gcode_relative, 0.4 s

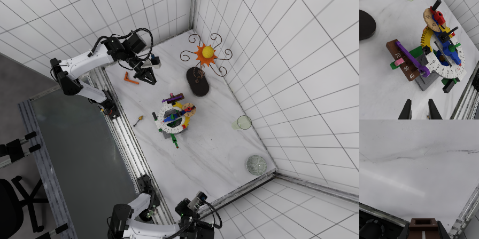R 203 -415 157, 14 16 -98, 33 -94 -11, 29. L 322 211 240, 31 -73 -61, -59 -65 48, 20. Camera 297 -149 976, 8 16 -98, 89 -45 0

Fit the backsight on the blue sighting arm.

T1 G91 G1 X32.0 Y31.2 Z23.9 A-7.1 B0.8 C-5.0 S0.0
T2 G91 G1 X0.0 Y0.0 Z0.0 A0.0 B0.0 C0.0 S19.4
